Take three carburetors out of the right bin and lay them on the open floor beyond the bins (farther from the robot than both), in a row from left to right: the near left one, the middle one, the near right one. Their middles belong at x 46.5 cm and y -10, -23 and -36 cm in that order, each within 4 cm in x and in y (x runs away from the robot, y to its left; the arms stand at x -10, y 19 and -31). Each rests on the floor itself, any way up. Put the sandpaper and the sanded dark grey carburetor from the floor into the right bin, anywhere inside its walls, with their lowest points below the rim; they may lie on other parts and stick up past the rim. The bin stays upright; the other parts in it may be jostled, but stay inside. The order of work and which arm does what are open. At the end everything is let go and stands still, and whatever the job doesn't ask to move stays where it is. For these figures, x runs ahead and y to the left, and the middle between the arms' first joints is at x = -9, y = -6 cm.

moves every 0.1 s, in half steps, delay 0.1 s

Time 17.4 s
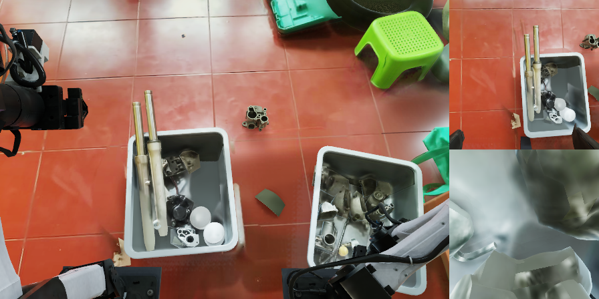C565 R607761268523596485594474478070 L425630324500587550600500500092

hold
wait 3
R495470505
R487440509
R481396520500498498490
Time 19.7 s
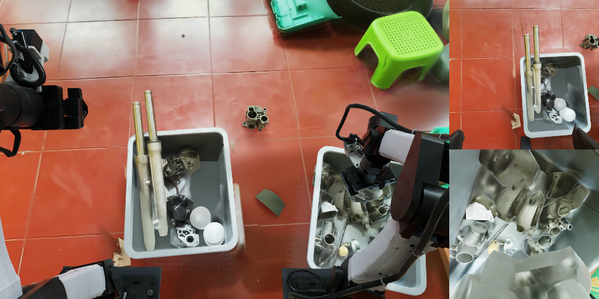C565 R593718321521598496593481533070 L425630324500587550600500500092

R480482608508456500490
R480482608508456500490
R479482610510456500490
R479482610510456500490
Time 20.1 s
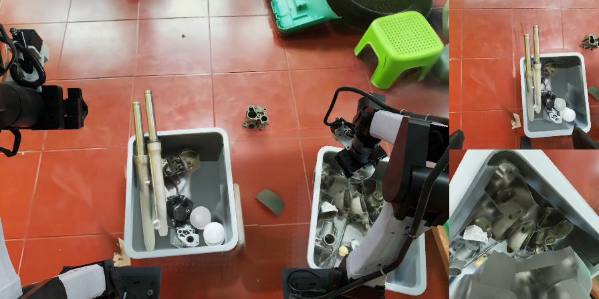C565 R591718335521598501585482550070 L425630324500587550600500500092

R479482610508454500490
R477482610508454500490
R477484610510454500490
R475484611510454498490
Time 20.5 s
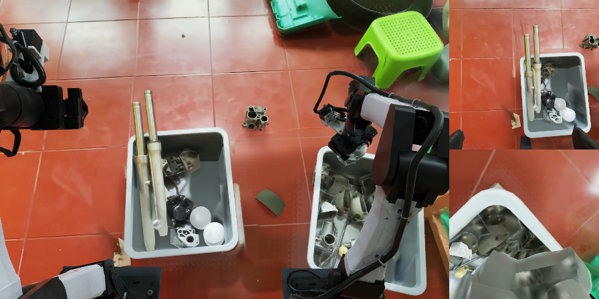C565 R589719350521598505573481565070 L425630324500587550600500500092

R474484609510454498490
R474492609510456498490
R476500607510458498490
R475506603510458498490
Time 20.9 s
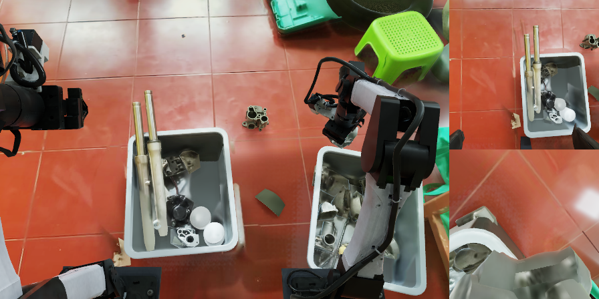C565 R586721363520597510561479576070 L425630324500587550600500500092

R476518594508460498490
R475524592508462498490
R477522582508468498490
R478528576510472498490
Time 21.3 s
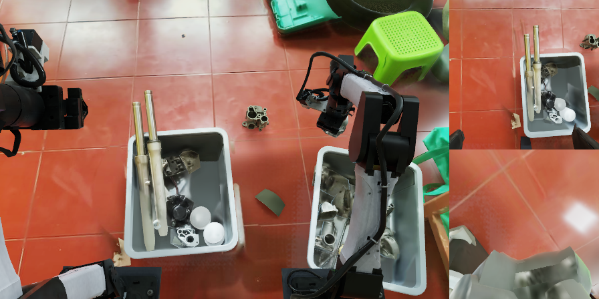C565 R584728376520597513548479585070 L425630324500587550600500500092

R478534574510474498490
R480528565510478498490
R482534563510480498490
R482538565512480500490
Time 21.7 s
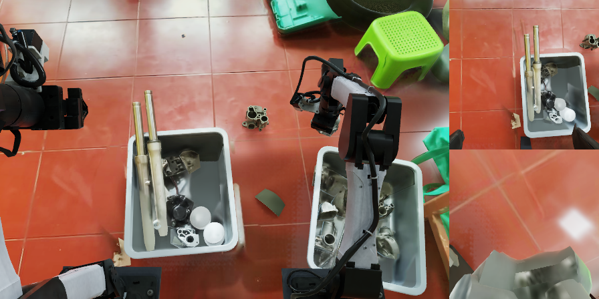C565 R582739381519597513541480589070 L425630324500587550600500500092

R486530564514484499490
R485532558512484500490
R482530556512484500490
R483524560512486500490
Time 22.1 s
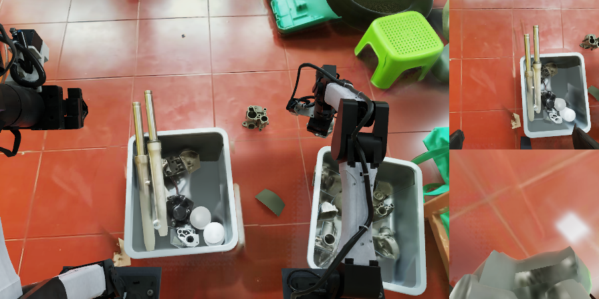C565 R581751386519597515536479591070 L425630324500587550600500500092

R482512552512486500490
R484504546512488500490
R486498542510490500490
R488494543512490500490
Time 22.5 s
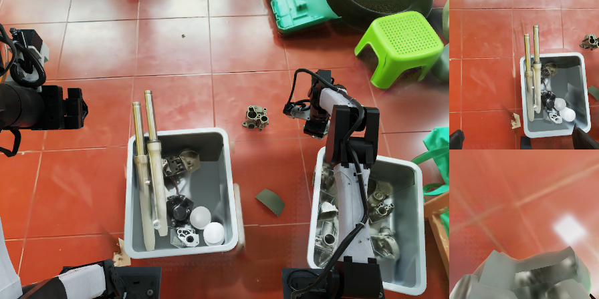C565 R581758389519597516534479592070 L425630324500587550600500500092

R487492539510490500490
R486490535510490500490
R487490537510492500490
R487490537510492500490
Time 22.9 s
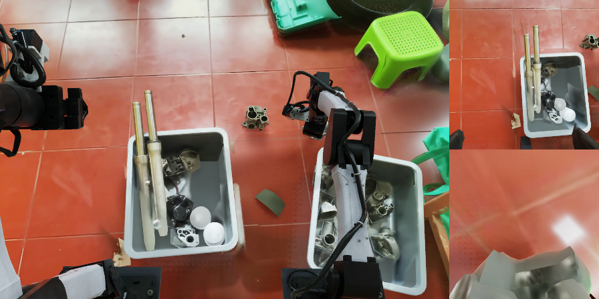C565 R581761389519597516533478592070 L425630324500587550600500500092

R487490537510492500490
R486488531508492500490
R487488525506492501490
R486488523506492501490
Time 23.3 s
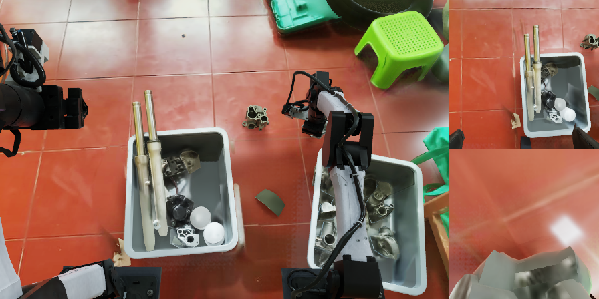C565 R581762392519596518533476591070 L425630324500587550600500500092

R486488521506492501490
R486488521506492501490
R485488519506492501490
R487488519506492501490
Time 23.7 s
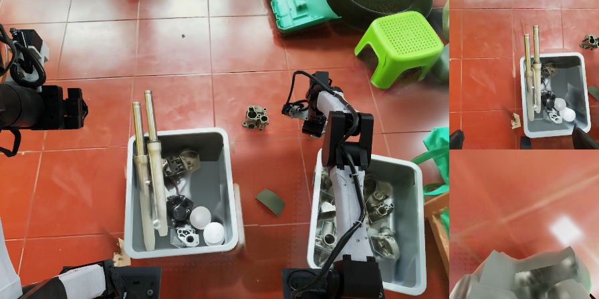C565 R580762392519596518532476592070 L425630324500587550600500500092

R489488516504494501490
R494488513
R500490512
R503492506
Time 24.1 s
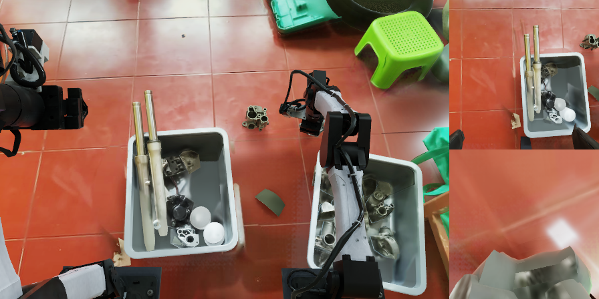C565 R578761394518596520529475592070 L425630324500587550600500500092

R505494503
R504496499
R504496499
R504496499
R504496501
R504496499
R502496502
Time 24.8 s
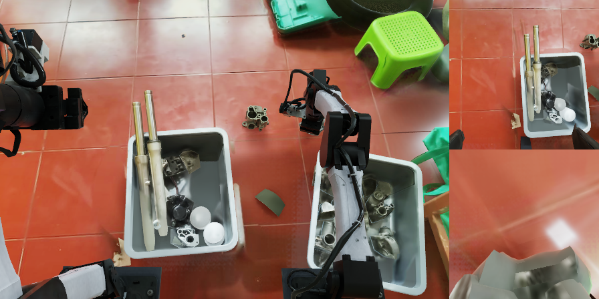C565 R578761394518596520529475592070 L425630324500587550600500500092

R502496502
R502496502
R502496502
R502498502
R502496502502502500518
R502498502502502500518
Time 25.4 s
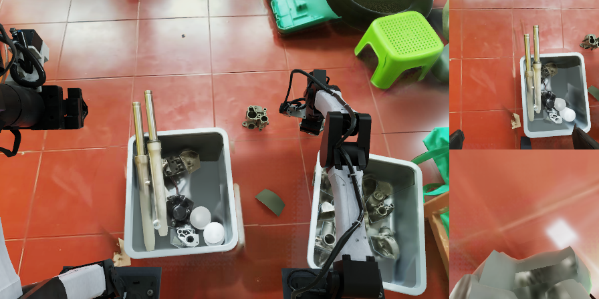C565 R578761394518596520529475592070 L425630324500587550600500500092

R502498502502502500516
hold
hold
hold
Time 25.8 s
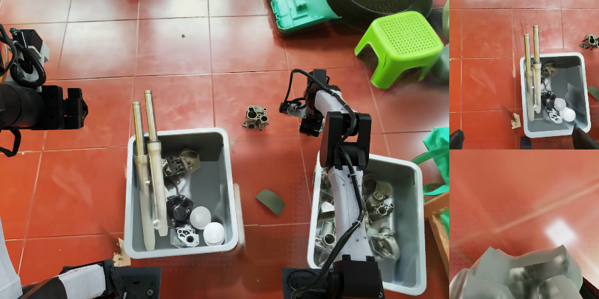C565 R578761395518596521529474592086 L425630324500587550600500500092

R499464494
R497430496
R485400505505508503500
R471390510507518507500
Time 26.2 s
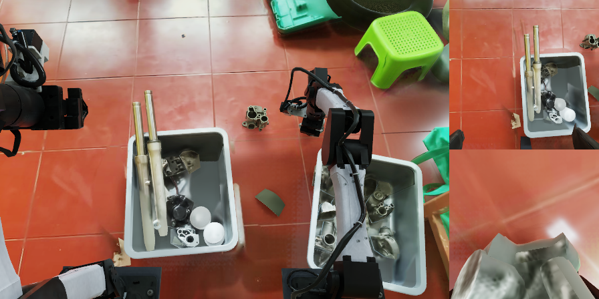C565 R578753394518596522530474592086 L425630324500587550600500500092

R452428503509530513500
R435472499509538517500
R420508487508544521500
R418518487509548523500
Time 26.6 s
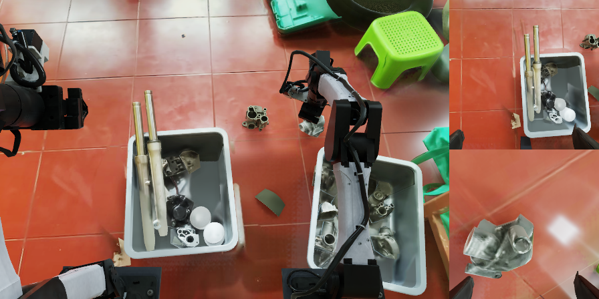C565 R573742396517595525546469583086 L425630324500587550600500500092

R419508493509550525500
R423494503513552524500
R422488507515552526500
R422488505513552526500
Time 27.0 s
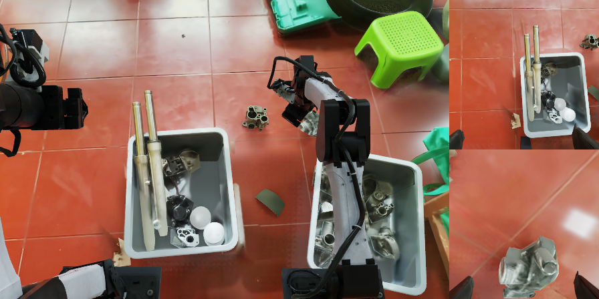C565 R564743394515595526565471570086 L425630324500587550600500500092

R421492501512552528500
R421496501512552528500
R421496501512552528500
R421496501510552529500
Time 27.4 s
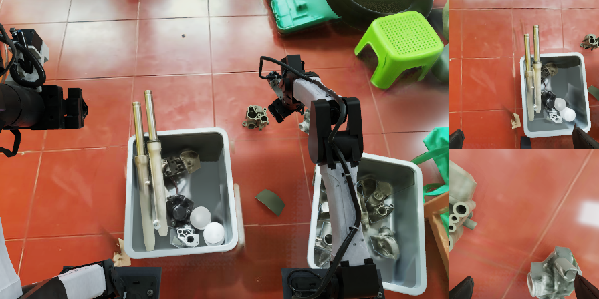C565 R553742395512595530583474549086 L425630324500587550600500500092

R421494501510552529500
R423494501510550529500
R443494501506536521500
R449494498506532519505
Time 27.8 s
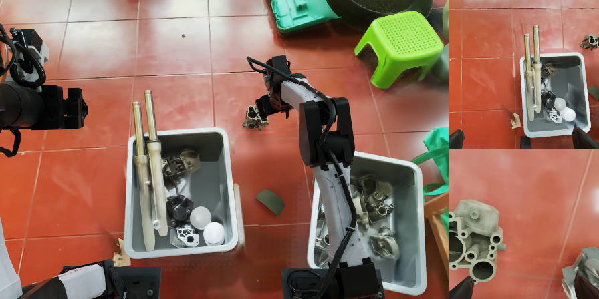C565 R542742395508594533596484523086 L425630324500587550600500500092

R453496499505530517505
R453494499505528517500
R457496498503522516500
R461496499503518514500
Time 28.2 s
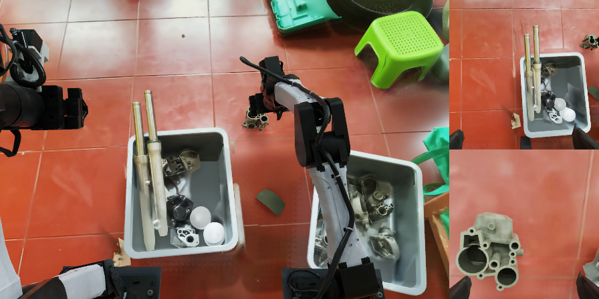C565 R537742395506594535599490509091 L425630324500587550600500500092

R465496501502516512500
R464494501504516511500
R462494503504514511500
R462494501504514509500
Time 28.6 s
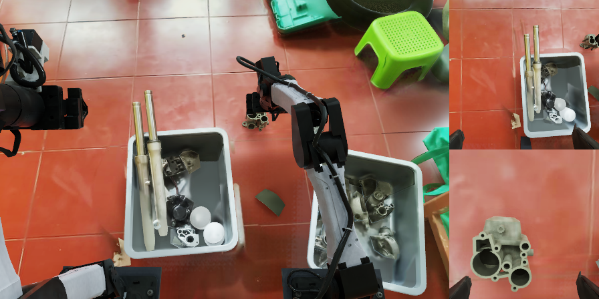C565 R534742395505593535600495500091 L425630324500587550600500500092

R467496500502510508500
R474496501501506506500
R478496504
R480496504
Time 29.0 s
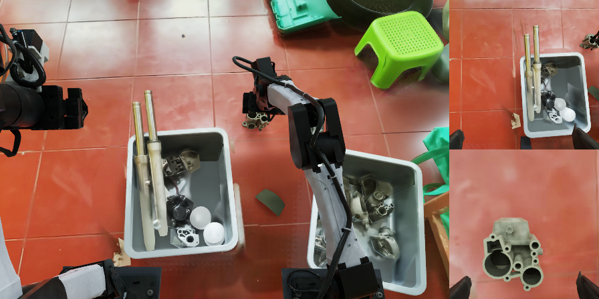C565 R532742394505593535600497495091 L425630324500587550600500500092

R480494504
R480494504
R484496503
R490500502
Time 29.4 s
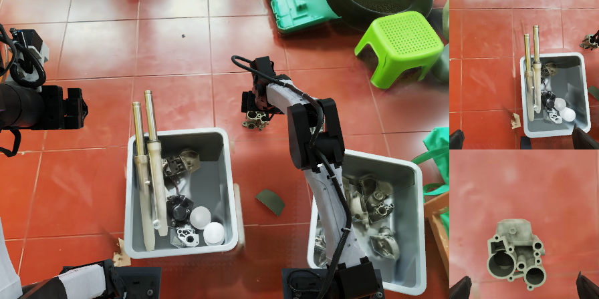C565 R530740395504593536600498495091 L425630324500587550600500500092

R496504499
R500506498
R502506498
R502508498
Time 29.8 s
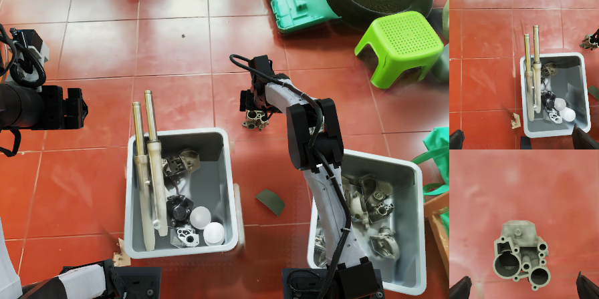C565 R530740395503593537600498495091 L425630324500587550600500500092

R502508498
R502508498
R502508498
R501508496
R501510496
R501510496
R498532492
R494554489
R494554489
R497562484
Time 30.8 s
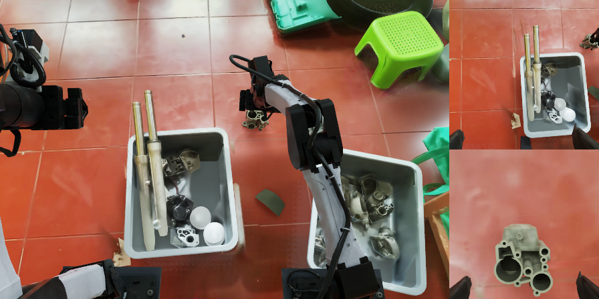C565 R529743396503593537600499496091 L425630324500587550600500500092

R498558492
R498550498
R498542502
R497532505
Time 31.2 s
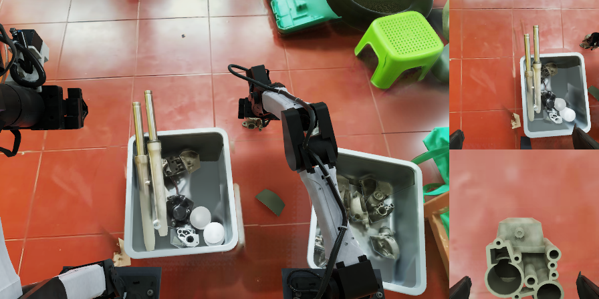C565 R529751394503594535600498496091 L425630324500587550600500500092

R498524509
R498524509
R499524506
R498528502
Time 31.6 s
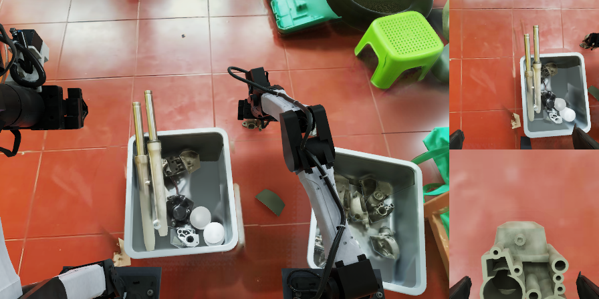C565 R529753395503593536600498496091 L425630324500587550600500500092

R500526502
R500520502
R500514500
R500510502
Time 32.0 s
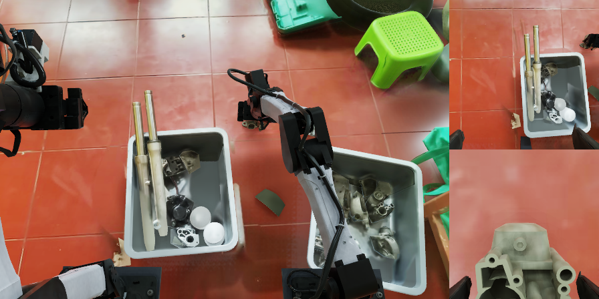C565 R529756395503593536600498496091 L425630324500587550600500500092

R500510500
R500508500
R500510500
R502510498
R502508498
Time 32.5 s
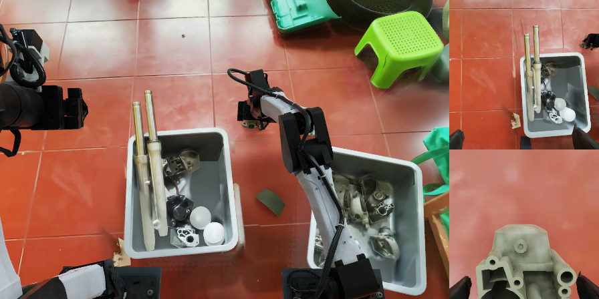C565 R529757396503593536600498496091 L425630324500587550600500500092

hold
hold
hold
hold
R500502498500500500460
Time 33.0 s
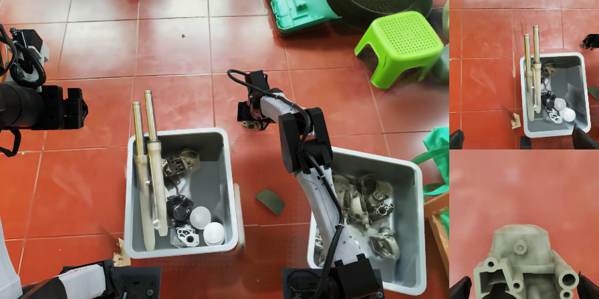C565 R529757396503593536600498496091 L425630324500587550600500500092

R500502498500500500460
R502502498500500500460
R501502496500500500460
R501502496498500500460
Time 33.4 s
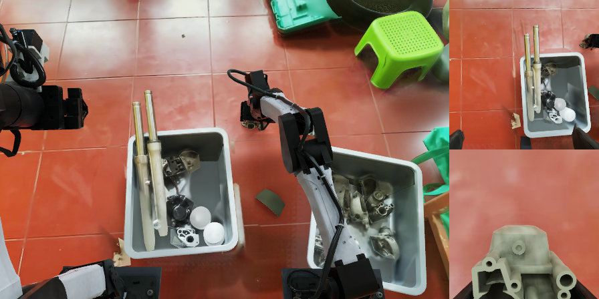C565 R529757396503593537600498495072 L425630324500587550600500500092

R501492494
R499480496
R497436494
R495390495
R507354482
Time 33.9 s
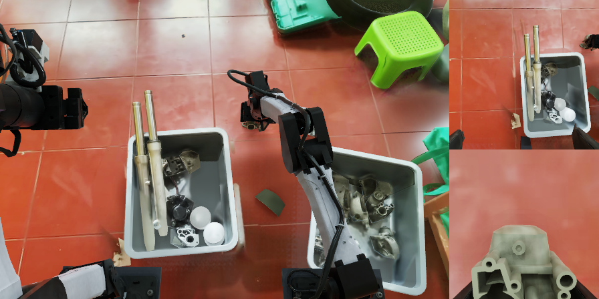C565 R529756391504595531600497496072 L425630324500587550600500500092

R502358510513500504490
R509330515519502504490
R506356529522502506490
R526356497517502505490
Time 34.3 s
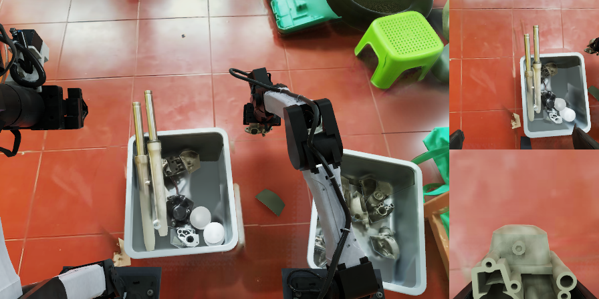C565 R531744385504596528600497496072 L425630324500587550600500500092

R544358473515504503490
R553362457513504502490
R554362473517504503490
R553372481519504502490
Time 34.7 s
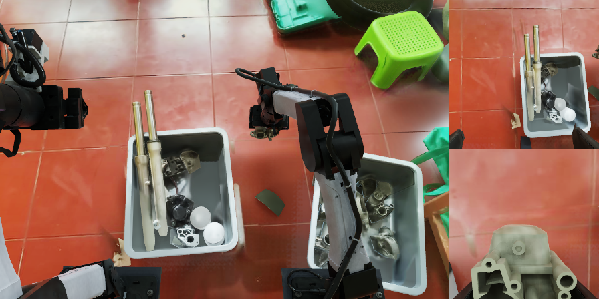C565 R536733374504596527600498494072 L425630324500587550600500500092

R550386476517502503490
R548396472515502501490
R549404468513502502490
R550408466515502501490
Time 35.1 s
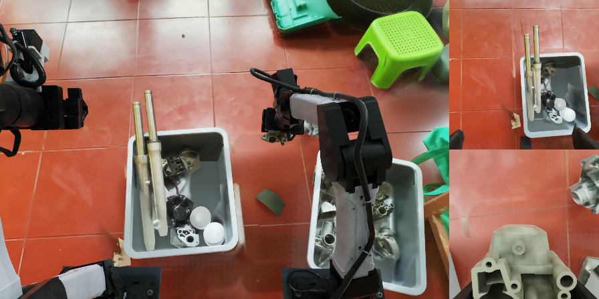C565 R543725365504596527600498492072 L425630324500587550600500500092

R552412465515502501490
R554420463515502501490
R554428461515502501490
R553434457513500502490
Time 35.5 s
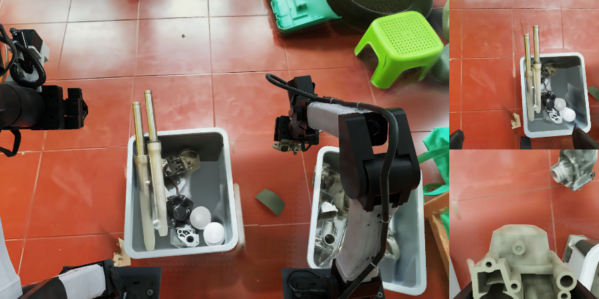C565 R550718354504596526599498490072 L425630324500587550600500500092

R554442455510500500490
R554448455512500500490
R553452457512500500490
R552456455512500500490
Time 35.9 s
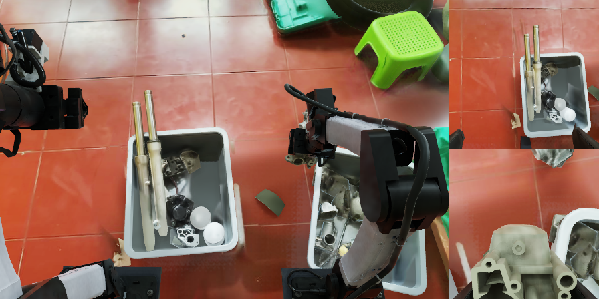C565 R559715341504597525599499487072 L425630324500587550600500500092

R554458453512500500490
R554462453510500500490
R554464453510500500490
R552466451510498500490
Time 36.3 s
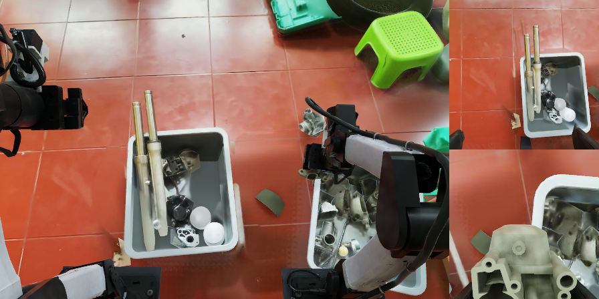C565 R567714329504597524599499484072 L425630324500587550600500500092

R551468449510498498490
R551474449510498498490
R551480447508498498490
R550484445508496498490
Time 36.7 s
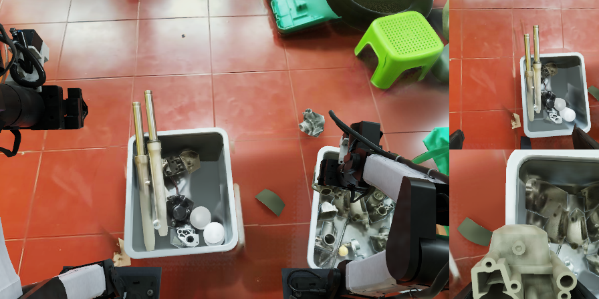C565 R575713317505597523598500481072 L425630324500587550600500500092

R551490447508496498490
R549494448507494497490
R547500448507494497490
R548506452507492497490
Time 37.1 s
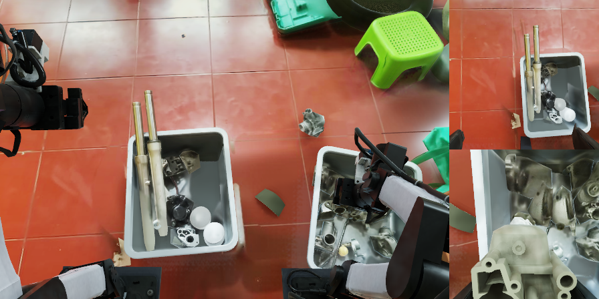C565 R583716305504598521598500478072 L425630324500587550600500500092

R550512452507492497490
R548516454507492497490
R544524453507490497490
R542530453507490497490
